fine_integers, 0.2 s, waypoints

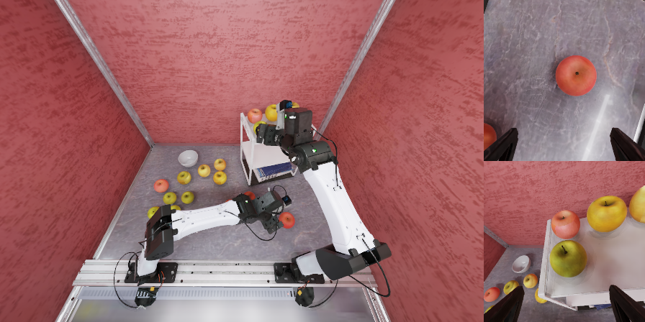R 415 -167 422, 87 28 -40, 20 -95 -23, 90. L 198 -206 125, 23 -53 -81, -92 -40 1, 90. Camera -52 -62 799, 64 -1 -77, 0 -100 1
41490,-16729,42169,-23988,-644,-15037,9036,19848,-20610,12494,22691,-14766,7185,9037

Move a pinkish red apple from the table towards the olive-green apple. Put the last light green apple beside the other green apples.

41815,-16614,41395,-24175,-678,-14673,9060,19856,-23410,10094,22219,-15601,6922,9096
